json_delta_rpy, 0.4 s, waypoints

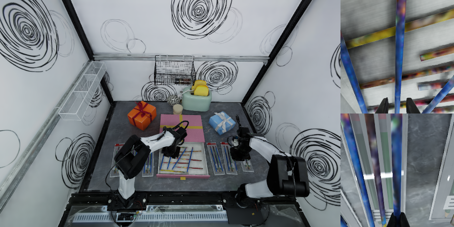R 217 -329 44, -2 -1 -100, -9 -100 1, 6. L 237 74 43, -1 0 -100, -26 -97 0, 20. Camera -117 97 884, 64 -2 -77, -1 -100 2

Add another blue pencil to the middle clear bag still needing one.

{"right": {"position": {"x": 1.7, "y": 1.6, "z": -18.8}, "rotation": {"roll": 0.5, "pitch": -0.4, "yaw": 0.8}, "grip": 0.00}, "left": {"position": {"x": 0.5, "y": 0.2, "z": -12.1}, "rotation": {"roll": 0.0, "pitch": -0.1, "yaw": -0.5}, "grip": 0.22}}
